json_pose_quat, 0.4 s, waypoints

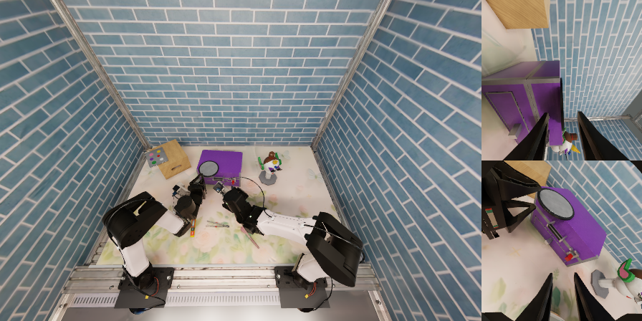R 319 -21 135, 83 30 -47, 53 -68 51, 31. L 390 124 133, 99 -11 2, -2 1 100, 41. Camera -54 -58 801, 64 -1 -77, -1 -100 1
{"right": {"position": [0.319, -0.021, 0.135], "rotation": [0.070, 0.761, 0.397, 0.508], "gripper": 0.031}, "left": {"position": [0.390, 0.124, 0.133], "rotation": [0.534, 0.521, 0.469, 0.473], "gripper": 0.041}}

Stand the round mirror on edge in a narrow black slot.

{"right": {"position": [0.318, -0.021, 0.135], "rotation": [0.071, 0.761, 0.397, 0.508], "gripper": 0.032}, "left": {"position": [0.417, 0.120, 0.132], "rotation": [0.533, 0.526, 0.468, 0.469], "gripper": 0.042}}
